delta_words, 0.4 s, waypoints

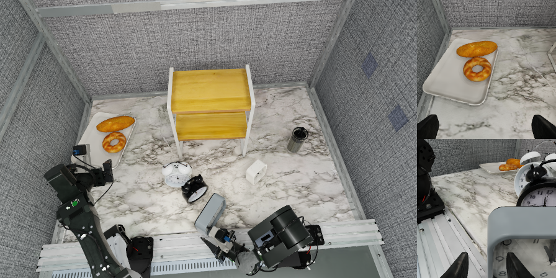R -27 925 201, -83 17 53, 54 0 84, 38. L -404 777 404, -5 48 87, 100 0 6, 92. Camera 997, -2 84 54, 100 2 0

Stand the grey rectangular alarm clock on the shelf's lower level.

R right 1 down 1 tipaway 0 close 38
